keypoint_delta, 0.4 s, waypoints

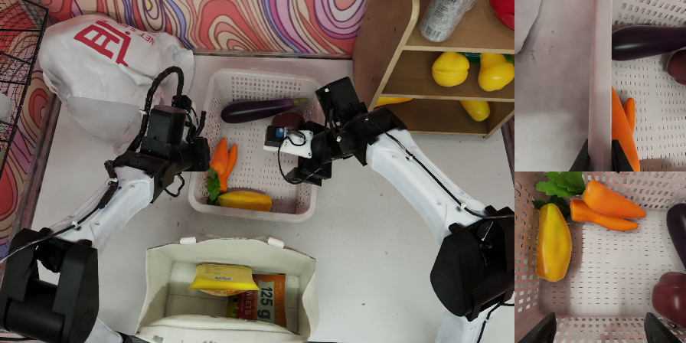R 74 781 358, -55 82 12, 9 -9 99, 70. L -116 813 398, 29 79 54, 96 -27 -12, 15. Camera 905, 1 92 39, 100 -1 0

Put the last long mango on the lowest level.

R468536488498480453491516462 L500500500495501501505499499
